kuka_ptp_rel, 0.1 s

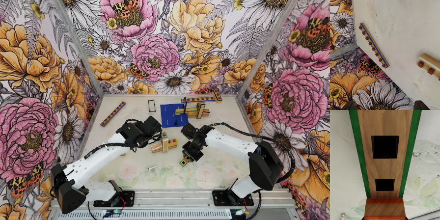R joints 42 91 62 -57 -15 90, 182 -80 73, -12 24 -96, -74 -67 -7, 30. L joints -46 75 72 -68 -45 36, 268 200 235, 67 32 -67, -66 -14 -74, 54. Camera -124 54 866, 64 -1 -77, -1 -100 1

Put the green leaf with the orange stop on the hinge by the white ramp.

R: PTP_REL {A1 -1.31, A2 -1.07, A3 1.56, A4 0.80, A5 -2.02, A6 -5.98}
R: GRIP(0.0)
L: PTP_REL {A1 1.03, A2 0.17, A3 0.32, A4 1.16, A5 3.47, A6 -4.34}
L: GRIP(55.0)
